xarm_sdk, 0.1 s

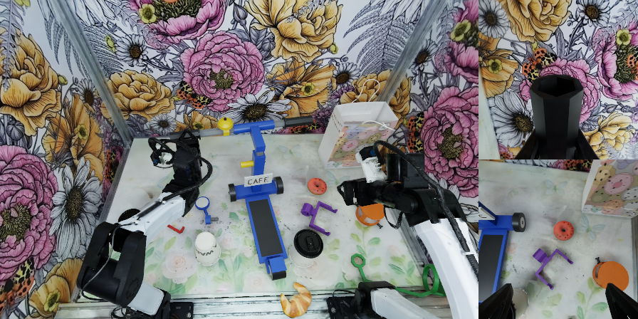R 275 -282 263, 66 12 -74, 18 -98 -1, 94. L 471 225 290, 99 17 0, 0 0 100, 32. Camera -109 72 860, 64 -2 -77, -3 -100 0
right.set_servo_cartesian([274.9, -282.5, 263.3, -179.6, -42.0, 10.0])
right.set_gripper_position(850)
left.set_servo_cartesian([470.9, 225.0, 290.1, 89.8, -0.2, 99.9])
left.set_gripper_position(286)

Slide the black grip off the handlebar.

right.set_servo_cartesian([274.7, -282.5, 263.1, -179.5, -41.9, 10.0])
left.set_servo_cartesian([466.1, 254.3, 291.0, 89.8, -0.2, 103.4])
left.set_gripper_position(170)
